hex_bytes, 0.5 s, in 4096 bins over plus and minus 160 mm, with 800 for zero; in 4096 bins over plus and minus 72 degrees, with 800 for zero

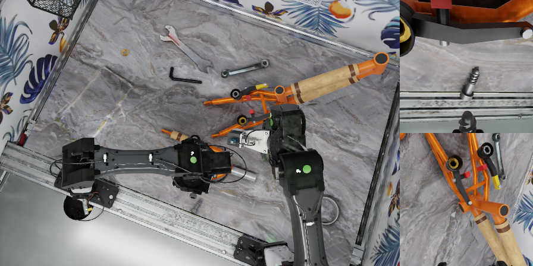R 182 878 228, 1 87 50, 5 -50 87, 40. L -11 1071 107, 4 97 -25, 97 -10 -22, 12. Camera 1181, 0 97 25, 100 0 0

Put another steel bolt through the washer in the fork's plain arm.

A415C172778682992193B85C6FF65E72D73A729FFF
